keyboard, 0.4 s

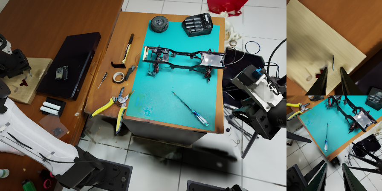R 209 431 134, -37 84 39, 75 2 66, 36. L -526 521 353, -18 94 31, 86 -1 52, 32. Camera 559, -9 92 39, 99 10 0

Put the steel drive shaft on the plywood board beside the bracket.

R> x1 L> d8 r36 s9 x1
